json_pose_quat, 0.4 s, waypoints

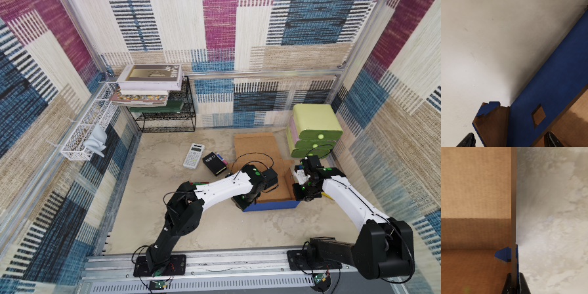R 231 -293 90, 15 3 -99, 4 -100 -2, 5. L 217 -41 94, 13 10 -99, 62 -78 0, 58. Camera -109 46 883, 63 0 -78, -3 -100 -3
{"right": {"position": [0.231, -0.293, 0.090], "rotation": [0.012, -0.997, -0.018, -0.077], "gripper": 0.005}, "left": {"position": [0.217, -0.041, 0.094], "rotation": [0.026, -0.940, -0.329, -0.080], "gripper": 0.058}}

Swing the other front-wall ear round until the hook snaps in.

{"right": {"position": [0.233, -0.296, 0.090], "rotation": [0.009, -0.997, -0.018, -0.078], "gripper": 0.000}, "left": {"position": [0.223, -0.033, 0.093], "rotation": [0.016, -0.966, -0.245, -0.088], "gripper": 0.045}}
